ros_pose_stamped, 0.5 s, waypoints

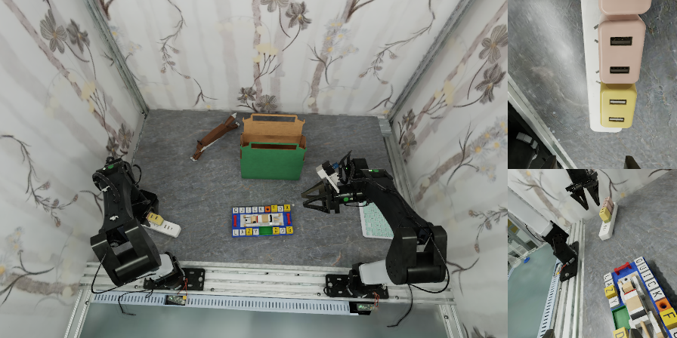R 218 -118 210, -10 97 -20, 84 -2 -54, 46. L 171 389 117, -12 -12 -99, 94 -34 -7, 44. Camera -122 33 974, 50 2 -86, 4 -100 0
right_pose: {position: {x: 0.2185, y: -0.1176, z: 0.2104}, orientation: {x: -0.662, y: -0.403, z: -0.271, w: 0.571}}
right_gripper: {position: 0.0463}
left_pose: {position: {x: 0.1712, y: 0.3887, z: 0.1171}, orientation: {x: 0.813, y: 0.575, z: -0.085, w: 0.015}}
left_gripper: {position: 0.0436}

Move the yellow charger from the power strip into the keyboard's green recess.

right_pose: {position: {x: 0.2140, y: -0.1198, z: 0.2140}, orientation: {x: -0.660, y: -0.382, z: -0.268, w: 0.589}}
right_gripper: {position: 0.0458}
left_pose: {position: {x: 0.1883, y: 0.3970, z: 0.1098}, orientation: {x: 0.802, y: 0.595, z: -0.035, w: 0.029}}
left_gripper: {position: 0.0441}
